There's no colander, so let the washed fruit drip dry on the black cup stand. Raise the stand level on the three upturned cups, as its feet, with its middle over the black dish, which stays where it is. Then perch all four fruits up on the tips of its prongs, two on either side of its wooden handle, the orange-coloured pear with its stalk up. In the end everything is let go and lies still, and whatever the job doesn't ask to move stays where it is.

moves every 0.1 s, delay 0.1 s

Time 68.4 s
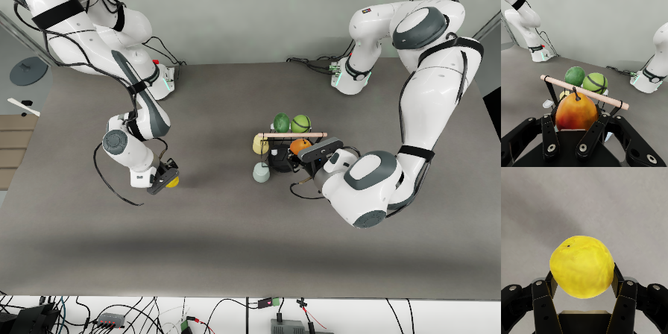C570 R403716314501600500429501430064e373579405 L536673332473557577592493538075e616613376

L504501510496503496490
L504501509496503496490
L504502509496503496490
L504503509497503496490
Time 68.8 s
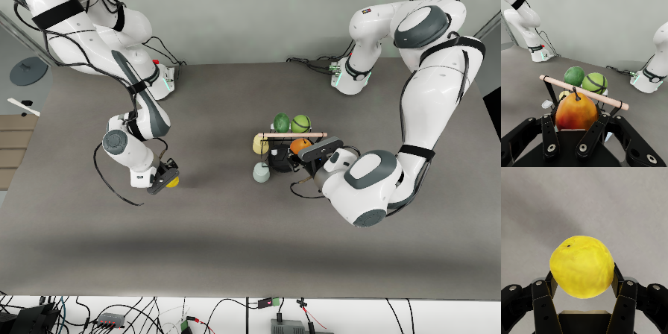C570 R403716314501600500429501430064e373579405 L536673332473558577592493538075e617612376

L504503509498502497490
L503504507
L502504504
L501504501
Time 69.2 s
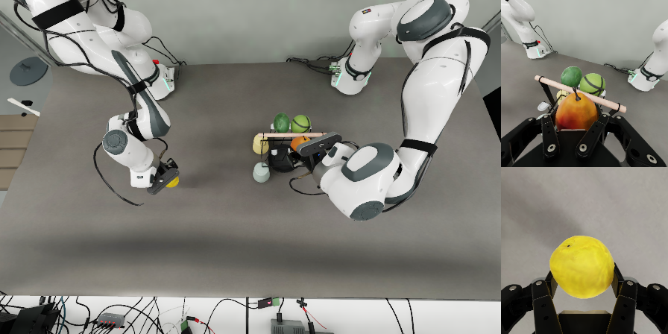C570 R403716314500600500429500430064e373579405 L537673335477561575593491536075e618608378

L500502499
L498501498
L498500498
L497500498
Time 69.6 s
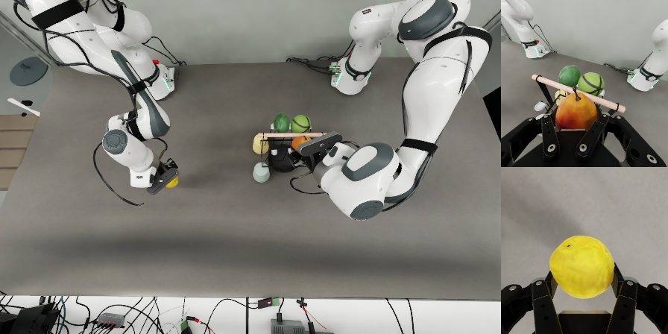C570 R402716314500600500429500430064e373579405 L538674335477561576593491536075e618608378

L497500498
L497499498
L497499498
L497499498
L497499498
L498502500
L498505502
L499507502
L499508503
L500507503
L500506504
L501505504
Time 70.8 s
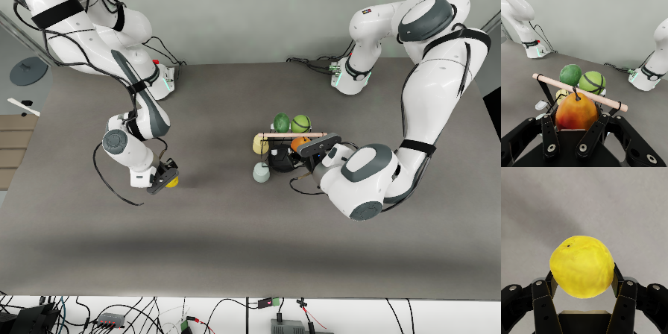C570 R402716314500600500429500430064e373579405 L537675335476561576593492536075e618608378

L501504504
L501504504
L501504504
L501504504
L501504504
L501504504
L501504504
L501504504
L501504504
L501504504
R506497501 L501504504501500500514
R511495501 L501504504501500500514
R528487503501498499490 L501504504501500500514
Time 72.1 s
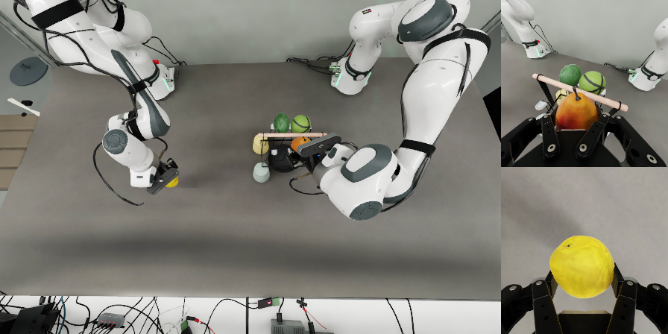C570 R403716314500600500429500430064e373579405 L537675335476561576593492536077e618608378

R542481504502497497490 L501503503501500500510
R562471505505495492490 L502492498
R577465505508493486490 L502482492
R589461505511490479490 L502466487
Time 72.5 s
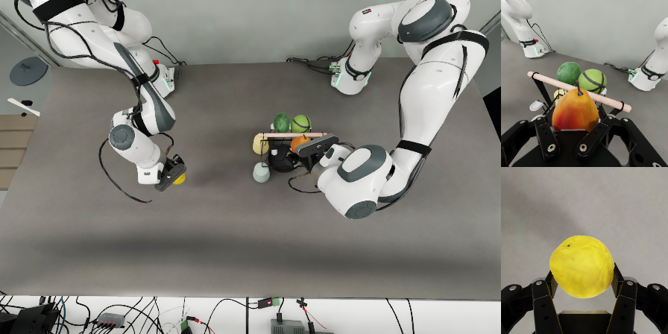C570 R414710317503600502431504428064e374578407 L537678337477560576593491535089e618608378

R593461504513487474490 L502451483
R592462502513485471490 L508441483500498498500
R592464499513485469490 L512438483500496495500
R594467497512486467490 L527445490499488485500
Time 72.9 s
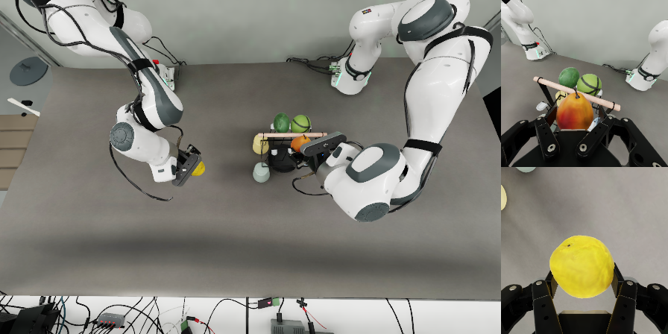C570 R439697322523596515443526422064e375578407 L540669333477561576593492535089e618607378

R596469496512486466490 L540451496498481476500
R598469496511486465490 L556457503497474469500
R599468496511487464490 L570461510496470464500
R600466496510488463490 L571466515496471467500
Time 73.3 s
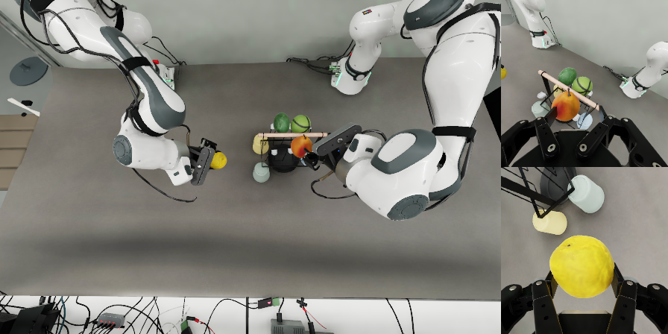C570 R464685325546584530465548420064e376583401 L550658330478567570583474550089e621600383

R600464495509489462490 L565472517495473471500
R600462495508490462490 L547478516496480480500
R599461495508491463490 L531484514498487487500
R595463495507494468490 L513488511499492493500
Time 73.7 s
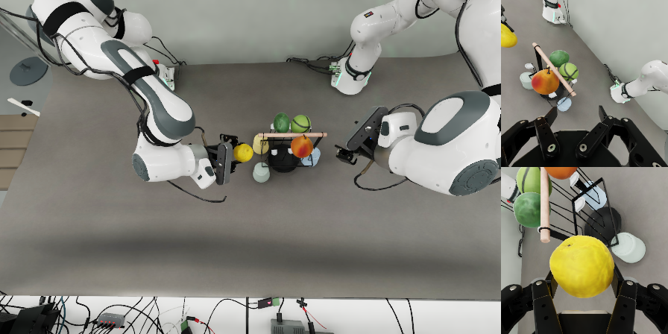C570 R490674328565564542491561421064e379591392 L571652332482576563561458568089e627585396

R590465494506496473490 L501491507500494496500
R578478496504498480490 L494492503500495498500
R568489500503499485490 L493491502500496499500
R552509505503500489490 L493489501500496500500
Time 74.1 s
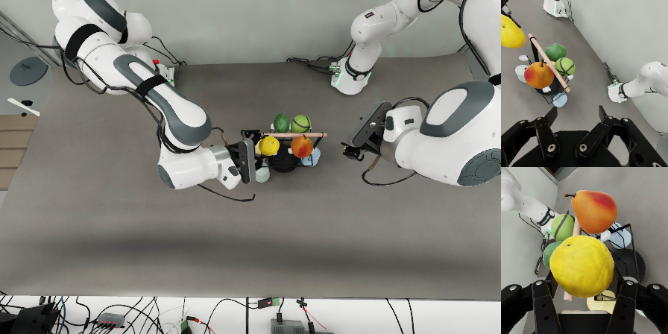C570 R512665330573548548508564424064e384602385 L574652335484577562557456569089e627582400

R540523508503501492490 L494487500500496500500
R529527505502502493490 L495488499500497500500
R523526502502503493490 L498490499
R518517498502503494490 L499493499
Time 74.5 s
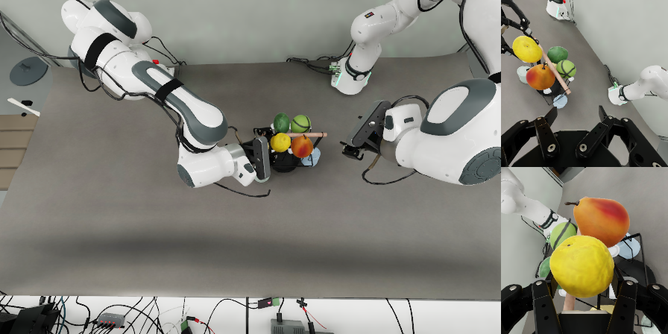C570 R521669335574546550511565425064e389606384 L573650335482576562555456571089e627581400

R514511496501503494490 L500496499
R512507495501503494490 L500498499
R512505495501503494490
R512505495501503494490
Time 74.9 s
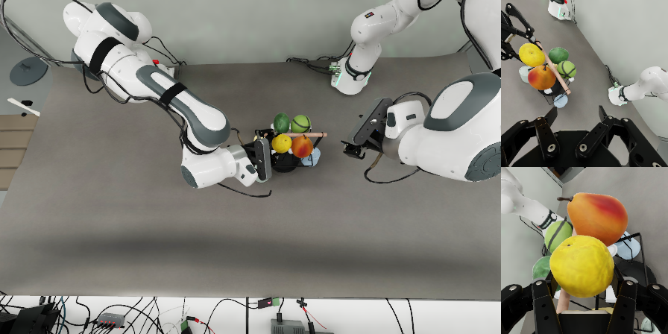C570 R522671335574545550511565425064e390608383 L573649335481577561554456572089e626580401

R512505496501503495490
R510506497501502496490
R508506498501501497490
R505504498 L498501499
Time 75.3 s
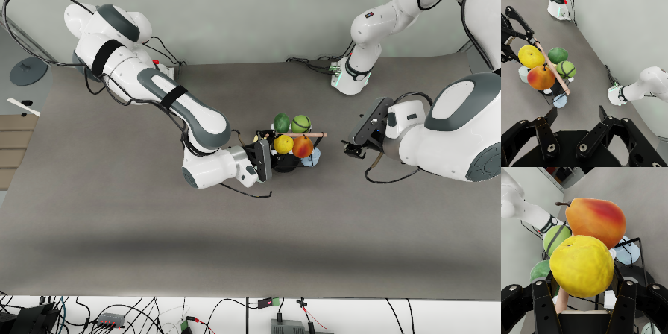C570 R524672334577542549512565425064e390609383 L573649335482577561554456572089e626581401

R504501498 L498502498
R503500498 L499502498
R503500499 L500502498
R502500499
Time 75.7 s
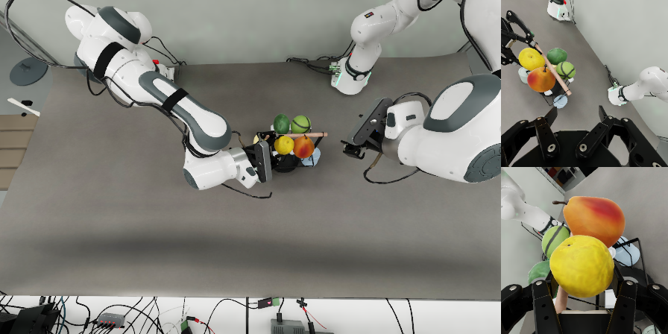C570 R524672334577540549513565425064e391610383 L573649335481576562555456571089e626581400

hold
hold
hold
hold
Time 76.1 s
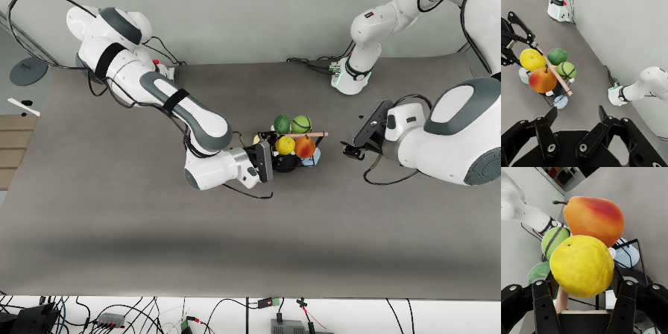C570 R525672334578540549513565425064e391610383 L573649334481576562555456571089e626582400

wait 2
R496503501
R494505502
R493507502
R493509503
R494507503
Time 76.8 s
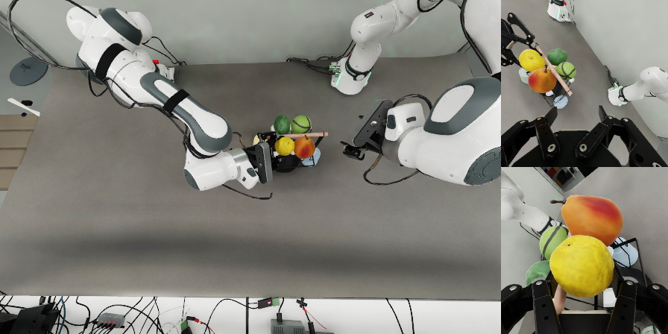C570 R525673333578540548513565425064e391611382 L572649334481576562555456571089e626582400

R494505504
R495502503499499500516
R495500503499499500516
R495500503499499500516
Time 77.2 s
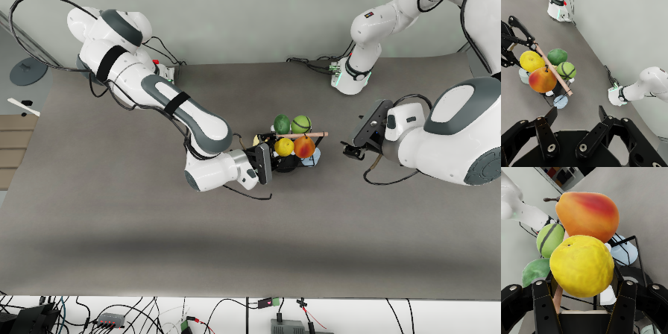C570 R524675333578540549512566426066e391611382 L572649334481576562555456571089e626582400

R495500503499499500512
R495500503
R495500503
R495499503
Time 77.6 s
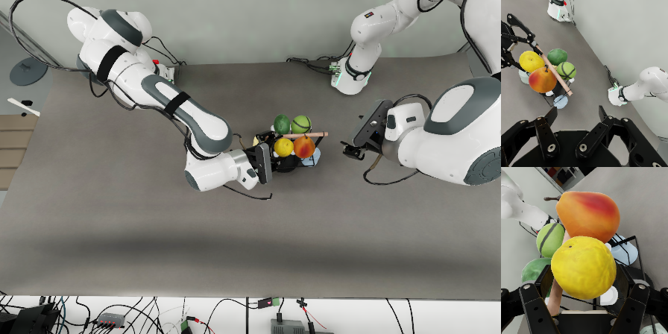C570 R524675334577540549513565425080e391611382 L572649334481576562555456571089e626582400

R495499502
R495498501
R496497501
R497497501
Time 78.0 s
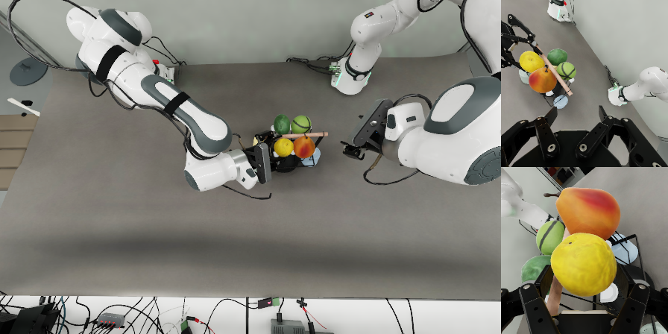C570 R524675334577541549513565425080e391611382 L572649334481576562555456571089e626581400

R499498501
hold
R497497498
R492495494
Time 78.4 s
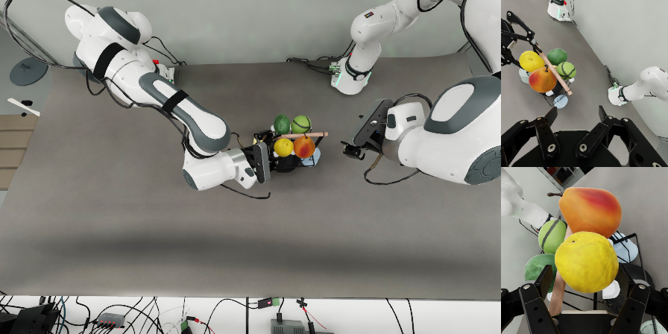C570 R523675334577541549513565425080e390610382 L573649334481576562555456571089e626581400

R480489487
R469483481
R455475480501501502500
R446470481502501505500
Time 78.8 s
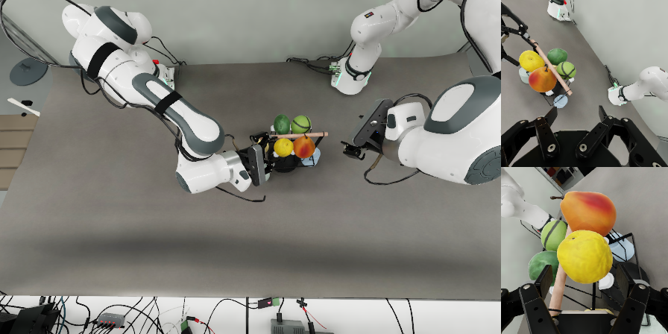C570 R518672330578541548513565425080e387608382 L573649334481576562555456571089e626581400

R442468491503502509500
R442468500504503512500
R454476505503502511500
R466483508502501509500
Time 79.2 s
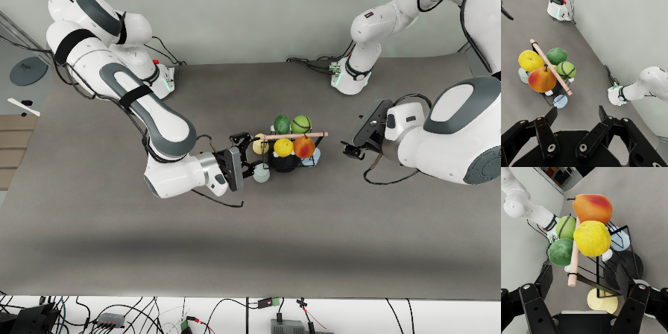C570 R502662325577543547508567426080e379600384 L573649335481576562555456571089e626581400

R480493507501501507500
R491500505501500505500
R496503503501500504500
R499504500502500503500
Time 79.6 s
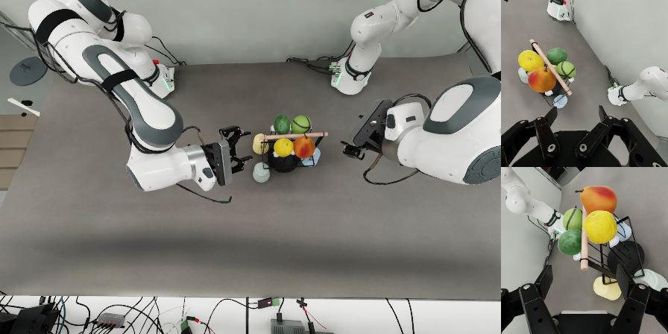C570 R496658327575546547505567426080e376594389 L573649335482576562555456571089e626581400

R499503498
R499501497
R500501497
R500500498
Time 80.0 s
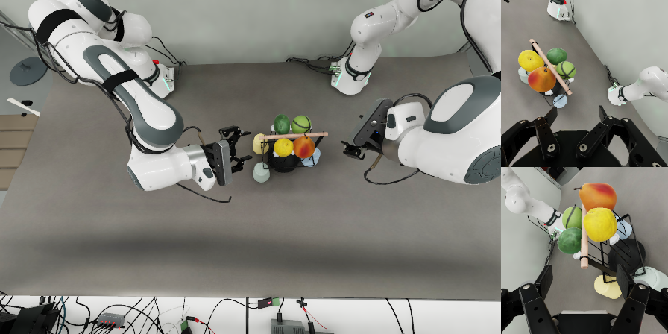C570 R495659328575546547504568427080e376593389 L573649335482576562555456571089e626581400

R501499498
R502499498
R503499497
R502499498
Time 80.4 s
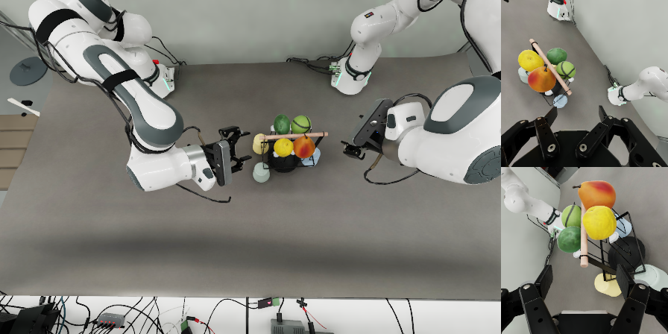C570 R495659328574547548503569427080e376593389 L573649335482576562554456571089e626581400

R502500498
R501501498
R501502499
R501502499
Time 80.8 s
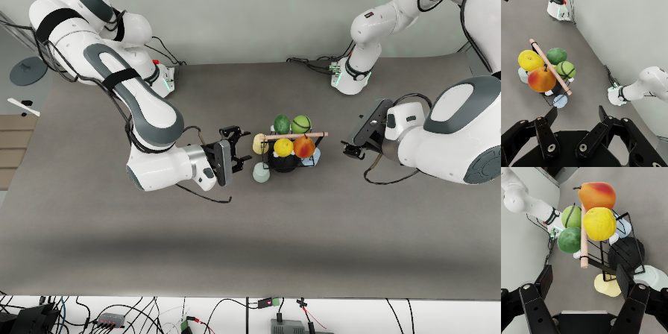C570 R495658327574548548503568427080e376594389 L573649335482576562555456571089e626581400

hold
hold
hold
hold
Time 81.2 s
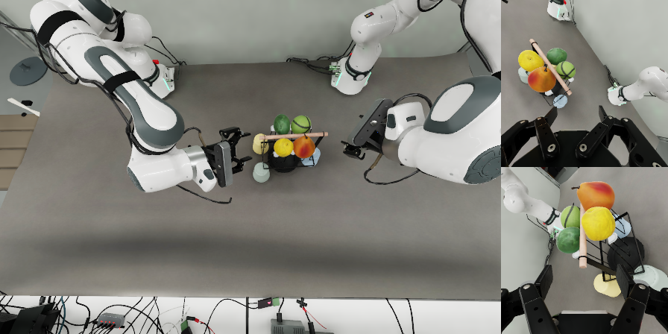C570 R495659327574547548503569428080e376594388 L573649335482576562555456571089e626581400

hold
hold
hold
hold
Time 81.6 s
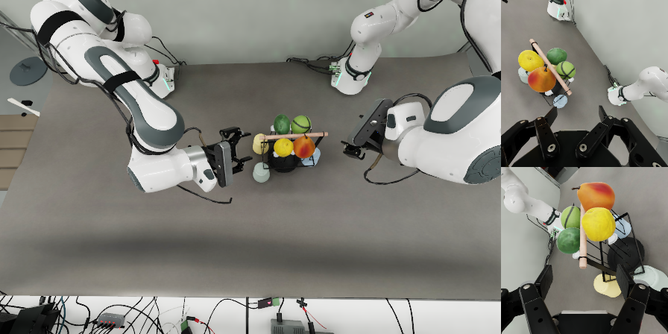C570 R495659327574547548503569427080e376594388 L573649335482576562555456571089e626581400

hold
hold
hold
hold
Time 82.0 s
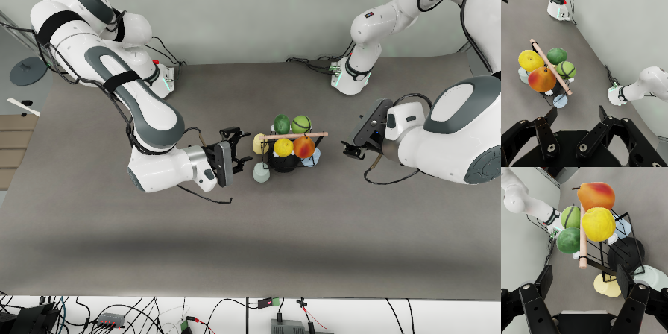C570 R495659327574547548503569427080e377594388 L573649335481576562555456571089e626581400

hold
hold
hold
hold
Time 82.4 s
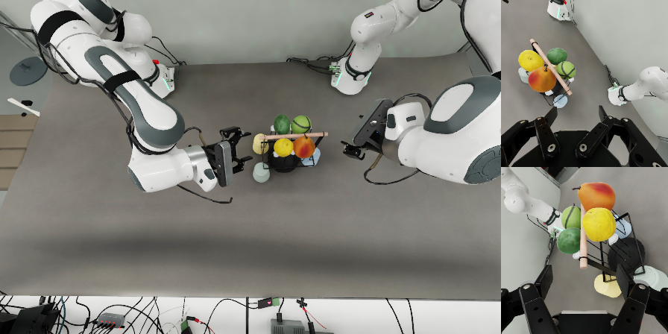C570 R496659327574547548503569427080e377594388 L573649335481576562555456571089e626581400

done
